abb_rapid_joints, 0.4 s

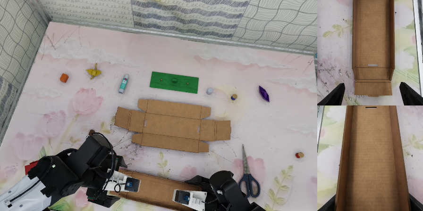R joints 39 76 18 -2 -28 -40, 140 -85 14, 4 64 -76, 100 -6 0, 85. L joints -33 69 36 -40 21 56, 156 124 68, -2 -47 -88, -100 5 -1, 87. Camera 150 12 767, 35 4 -94, 15 -99 1
T_ROB_R: MoveAbsJ [38.7,75.7,17.5,-1.9,-27.6,-40.1], vmax, fine, tool0;
T_ROB_R: g_MoveTo 85.3;
T_ROB_L: MoveAbsJ [-33.1,69.4,35.5,-39.6,21.2,56.4], vmax, fine, tool0;
T_ROB_L: g_MoveTo 86.6;

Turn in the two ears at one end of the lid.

T_ROB_R: MoveAbsJ [38.7,75.7,17.4,-2.2,-27.9,-40.1], vmax, fine, tool0;
T_ROB_R: g_MoveTo 81.8;
T_ROB_L: MoveAbsJ [-32.0,70.7,36.9,-42.5,20.1,58.4], vmax, fine, tool0;
T_ROB_L: g_MoveTo 87.4;
